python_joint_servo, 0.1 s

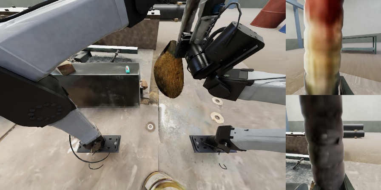R joints 51 71 50 37 47 -13, 326 -95 493, 98 5 19, 5 -100 2, 26. L joints -45 98 110 7 20 -3, 316 -99 663, 38 -87 30, -91 -42 -6, 25. Camera -47 69 602, 60 0 -80, 0 -100 0
right.servo_j([0.889, 1.235, 0.879, 0.639, 0.814, -0.232])
right.gripper.move(0.026)
left.servo_j([-0.786, 1.717, 1.920, 0.123, 0.350, -0.057])
left.gripper.move(0.025)

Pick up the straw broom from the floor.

right.gripper.move(0.000)
left.servo_j([-0.779, 1.717, 1.916, 0.130, 0.358, -0.031])
left.gripper.move(0.000)
